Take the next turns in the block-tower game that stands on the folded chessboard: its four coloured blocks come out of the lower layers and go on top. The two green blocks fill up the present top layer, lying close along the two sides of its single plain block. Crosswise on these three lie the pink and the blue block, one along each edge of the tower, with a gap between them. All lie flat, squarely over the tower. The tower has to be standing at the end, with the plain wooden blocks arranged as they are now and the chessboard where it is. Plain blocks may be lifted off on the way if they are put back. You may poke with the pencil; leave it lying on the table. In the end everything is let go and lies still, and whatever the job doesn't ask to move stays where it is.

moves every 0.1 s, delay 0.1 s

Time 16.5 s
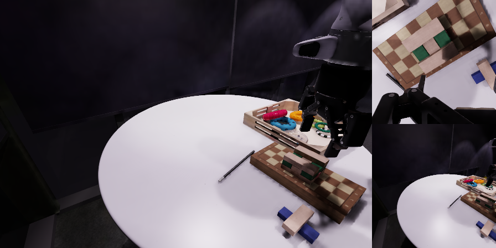C529 R569563329499600502495502400088e652445259

R513531524498517499500
R507533520498515499500
R505531516499513499500
R504527513499511499500
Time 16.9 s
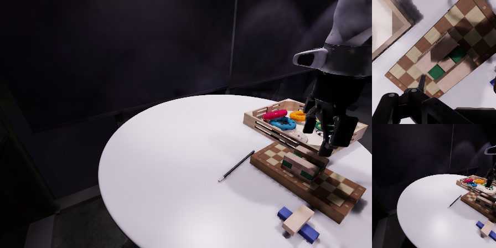C529 R573570335500600501479501402088e649445263

R503519510499507500500
R502516507499510500500
R501514505499513500500
R501514504499515500500
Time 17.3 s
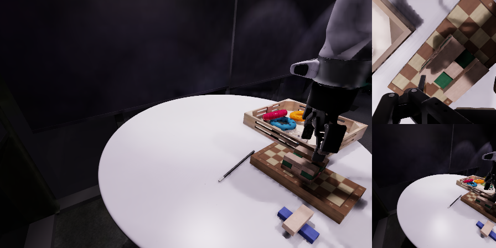C529 R574575337501600500470500405088e646446266

R501514503499513500500
R501515503499515500500
R501516503499518500500
R501515502499519500500
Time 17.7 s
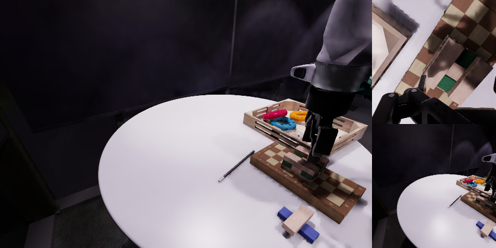C529 R574577338501600500457500410088e645446267

R501513501499525500500
R501510501500532500500
R501508501500537500500
R501506500500539500500
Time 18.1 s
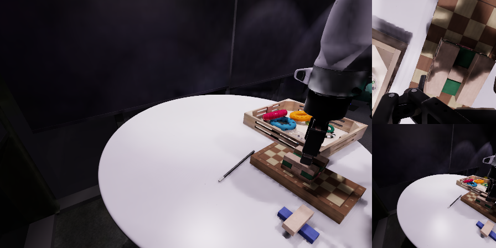C529 R574579338501600500436501424088e643446268

R502506500499528500500
R502506500499516500500
R502506500499508500500
R502506500499504500500
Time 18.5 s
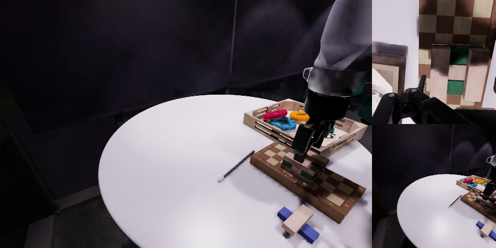C529 R574579338501600500418501443088e643446268

R502506499
R502506499
R501506499
R500505499
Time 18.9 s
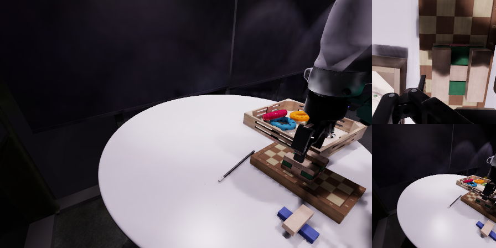C529 R575579338501600500417501445088e643446268

R500503499
R499501499
hold
hold
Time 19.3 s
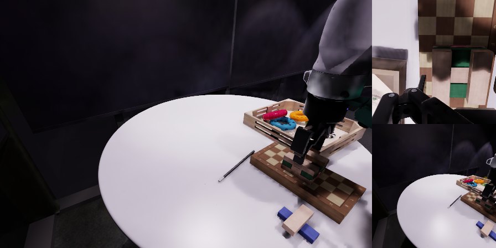C529 R575581338501600499416501445088e642447269

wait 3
R500506499
R500514499
R500517499
R500519499
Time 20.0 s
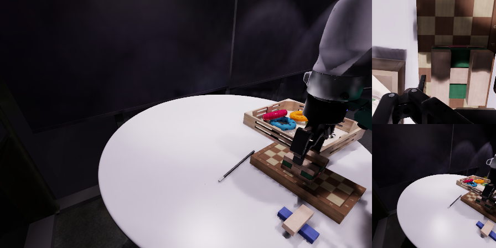C529 R574582338500600500416500445088e642447270

R500515500
R500511500
R500506501
R500503501
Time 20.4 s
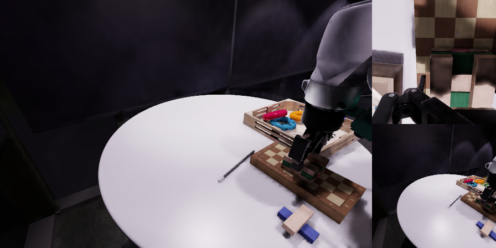C529 R574586338501600499416500445088e640447272

hold
hold
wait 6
R500500500500500500461
R500500500500500500461
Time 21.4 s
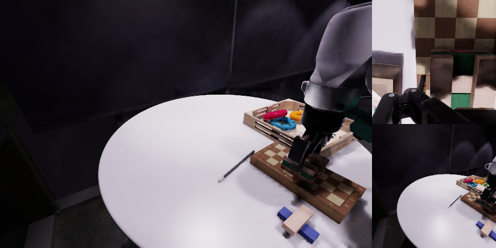C529 R574587338501600499416500445086e639448272

R500500500500500500464
R500500500500500500474
R500500500500500500474
R500500500500500500474
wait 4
R500494500
R501488499
R501478499
R501468499
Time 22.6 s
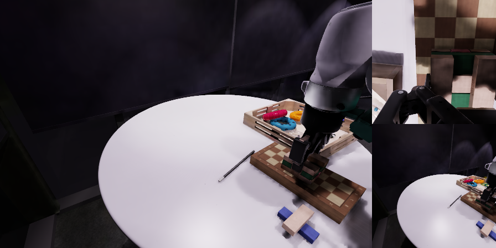C529 R574586338500600500416500445075e640448272

R494464509
R487463519
R481465527
R485475523
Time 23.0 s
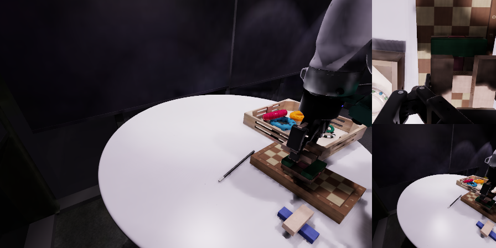C529 R572578342499600501416500445075e641447270

R482484527498500498490
R479492531497500498490
R475495537497500498490
R479497530497500498490
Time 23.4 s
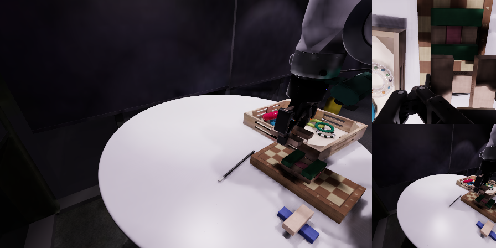C529 R566573350498600502416499445075e639448273

R478500532497500497490
R476502534497500497490
R473503538497500497490
R478503531498500498490
